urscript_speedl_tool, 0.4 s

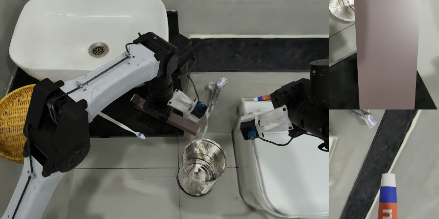R 252 488 301, -8 71 70, -42 -66 62, 15. L 12 646 345, 12 99 -8, -45 -1 -89, 27. Camera 701, 1 87 49, 100 -1 0

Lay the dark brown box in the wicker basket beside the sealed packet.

speedl(in_tool([0.000, 0.000, 0.000, 0.00, 0.00, 0.00]), a=5) # right
rq_move(223) # right
speedl(in_tool([-0.024, 0.075, -0.091, 0.05, -0.16, -0.51]), a=5) # left
rq_move(189) # left
